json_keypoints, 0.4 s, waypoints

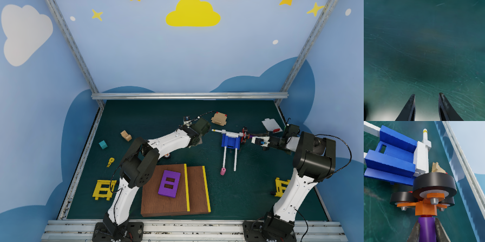R 437 -329 58, 56 73 -39, 69 -16 70, 20. L 418 6 69, 57 5 -82, 18 -98 7, 29. Camera -126 36 892, 63 1 -78, 0 -100 -1
{"right": {"points": [369.4, -416.3, 104.3, 423.4, -325.6, 43.8, 450.8, -332.0, 71.8]}, "left": {"points": [350.3, -0.4, 167.4, 423.0, -18.3, 70.5, 414.0, 29.7, 67.2]}}

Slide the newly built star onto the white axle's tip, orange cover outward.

{"right": {"points": [369.5, -416.3, 104.3, 430.3, -327.2, 50.8, 444.1, -330.4, 64.9]}, "left": {"points": [365.7, 69.4, 198.5, 415.0, 55.1, 87.3, 394.4, 99.3, 83.3]}}
